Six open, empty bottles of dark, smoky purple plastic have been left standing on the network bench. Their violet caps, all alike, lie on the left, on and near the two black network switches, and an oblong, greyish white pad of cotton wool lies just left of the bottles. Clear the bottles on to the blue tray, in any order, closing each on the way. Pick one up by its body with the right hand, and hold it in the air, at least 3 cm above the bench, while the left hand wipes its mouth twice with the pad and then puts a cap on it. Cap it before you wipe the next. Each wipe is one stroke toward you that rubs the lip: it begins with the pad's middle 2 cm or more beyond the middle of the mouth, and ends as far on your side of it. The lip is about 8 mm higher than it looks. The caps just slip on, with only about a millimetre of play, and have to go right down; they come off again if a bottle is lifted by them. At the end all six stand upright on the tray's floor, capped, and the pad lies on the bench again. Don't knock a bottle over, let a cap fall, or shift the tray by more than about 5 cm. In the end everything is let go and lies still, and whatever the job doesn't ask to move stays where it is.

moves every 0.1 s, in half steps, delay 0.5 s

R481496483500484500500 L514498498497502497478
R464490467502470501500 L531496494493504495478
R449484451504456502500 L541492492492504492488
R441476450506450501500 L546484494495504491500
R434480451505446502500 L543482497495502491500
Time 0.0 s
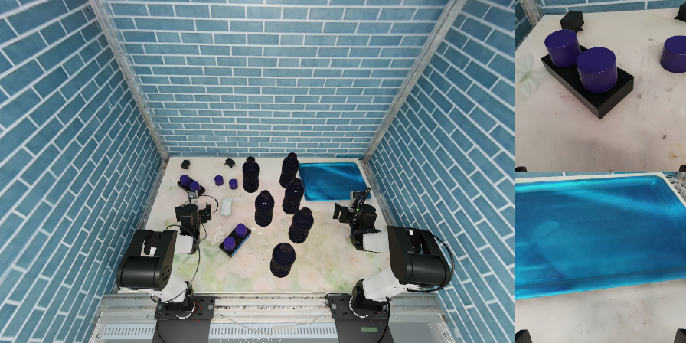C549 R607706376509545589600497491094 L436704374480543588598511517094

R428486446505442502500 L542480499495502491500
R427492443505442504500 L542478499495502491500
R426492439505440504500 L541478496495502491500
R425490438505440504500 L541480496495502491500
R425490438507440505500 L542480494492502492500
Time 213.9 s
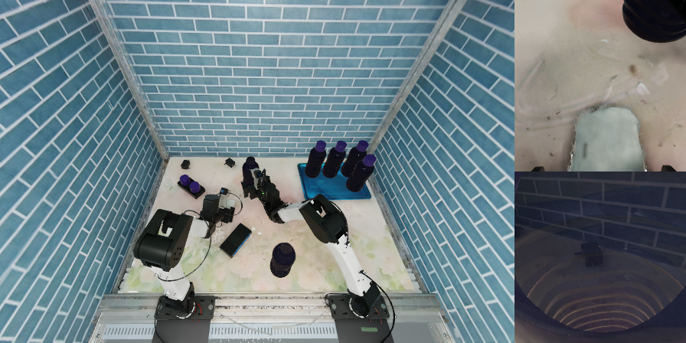C549 R497701409451514586587499550094 L471716379525563573595499468072

R500500500500500500460 L500500500500500500460
R498498499502500501460 L500500500500500500460
R500500500502500501460 L500500500500500500466
R500498500500500500460 L498500499500500500467
R500498500500500500460 L500500500500500500467
R501478498 L500482500500500500467
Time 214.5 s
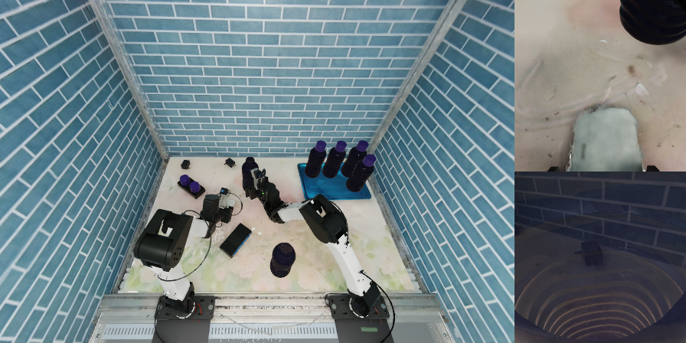C549 R497701409451514586587499550075 L471716379526563573595499467044

R500458496 L500464500
R504434480500494500490 L502424501
R510408467500490500490 L504390500
R515406452501484503490 L509382500
R514408445507482505490 L510400493497498501490
R514426443507480505490 L507430484489498504490
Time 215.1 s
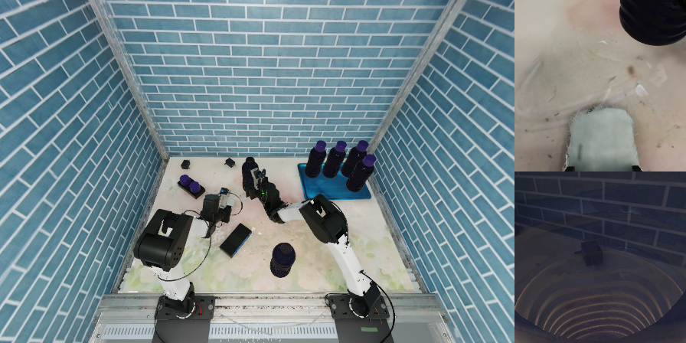C549 R497701409451514586587499550074 L471716379526563573594499467034

R512450457505486504490 L499472478484496506490
R512452459506486507490 L499462482487496505490
R513446456508484508490 L501446487491496505490
R517442446509482509490 L508422492494496504490
R513434462511486509490 L503434493
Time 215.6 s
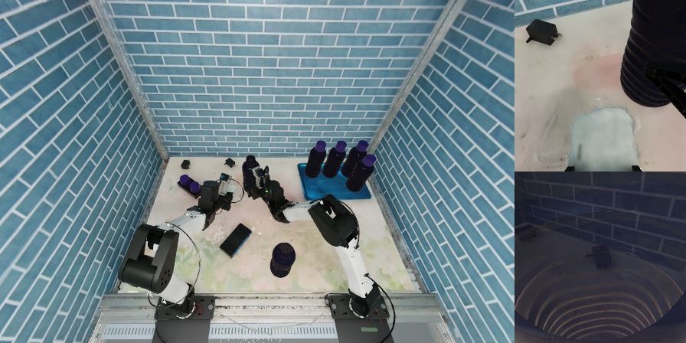C549 R498694403445517582583499556073 L475693383529557577594499466034

R509432465512488512490 L502434490
R509438465512488512490 L504442486494496504490
R513446456511486509490 L509426489494498504490
R510446467511488509490 L505440489
R511442470511490509490 L505442489496496505490
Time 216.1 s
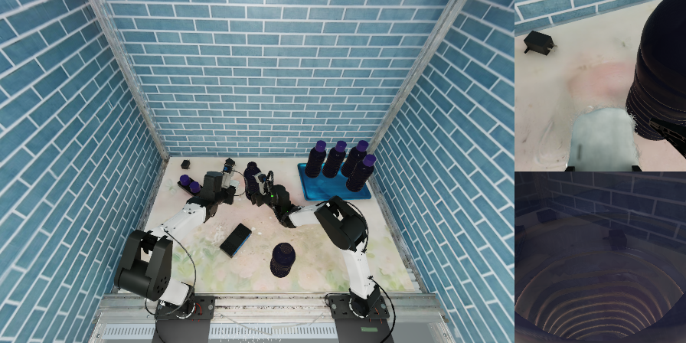C549 R500695394438521576577500564073 L478682384529559575594499465034

R511442470511490509490 L508446486493496506490
R514446463511488509490 L516430489493496506490
R510446472511490509490 L506450492494496504490
R510448474511492509490 L506464492491496505490
R510448474511492509490 L509474489486496507490
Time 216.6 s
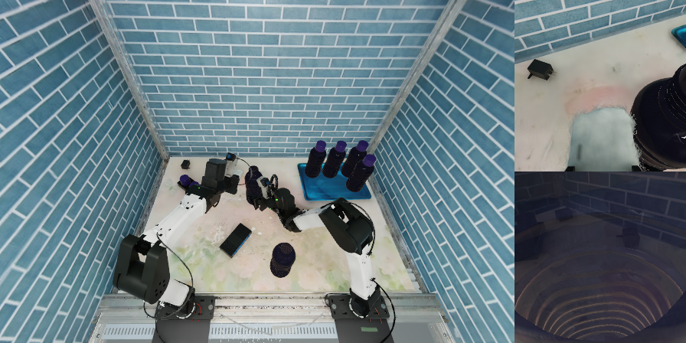C549 R502694388432520571572500569073 L483668385530558576593499464034

R511450470509492509490 L523454493488496508490
R509450475511492509490 L515462491490496507490
R508450477511492509490 L514464489490496507490
R511452476509492509490 L518472488488494508490
R511454474509494509490 L528468491490496509490
